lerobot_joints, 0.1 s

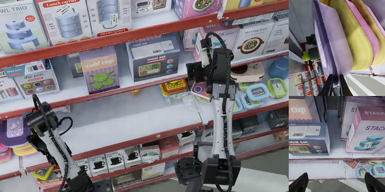R joints -19 52 65 -48 -15 -11, 276 -278 521, 83 0 -56, -1 -100 0, 93. L joints 20 133 23 79 -24 78, 321 422 162, 59 65 -47, -34 -33 -88, 13. Camera -423 113 1562, 50 -13 -85, -25 -97 0
{"right_j1.pos": -18.7, "right_j2.pos": 51.9, "right_j3.pos": 64.8, "right_j4.pos": -48.1, "right_j5.pos": -15.1, "right_j6.pos": -10.6, "right_grip.pos": 100, "left_j1.pos": 20.2, "left_j2.pos": 132.8, "left_j3.pos": 22.8, "left_j4.pos": 79.0, "left_j5.pos": -24.1, "left_j6.pos": 78.0, "left_grip.pos": 14}

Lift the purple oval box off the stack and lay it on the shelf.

{"right_j1.pos": -18.7, "right_j2.pos": 51.9, "right_j3.pos": 64.8, "right_j4.pos": -48.1, "right_j5.pos": -15.1, "right_j6.pos": -10.6, "right_grip.pos": 100, "left_j1.pos": 19.8, "left_j2.pos": 130.3, "left_j3.pos": 23.0, "left_j4.pos": 82.4, "left_j5.pos": -25.1, "left_j6.pos": 79.6, "left_grip.pos": 0}
